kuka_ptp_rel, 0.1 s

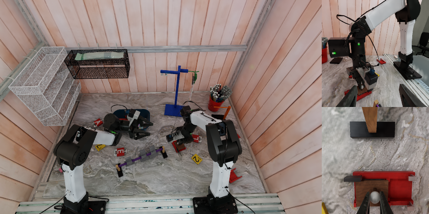R joints 14 112 75 -55 -20 -99, 318 -170 39, -12 32 -94, 93 37 0, 14. L joints -23 116 54 81 79 -27, 310 -6 211, -21 -97 6, -96 22 16, 62. Camera -114 -51 893, 64 -2 -77, -3 -100 0

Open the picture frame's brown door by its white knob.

R: PTP_REL {A1 -0.49, A2 0.04, A3 0.48, A4 -0.61, A5 0.02, A6 -0.49}
R: GRIP(11.0)
L: GRIP(62.3)
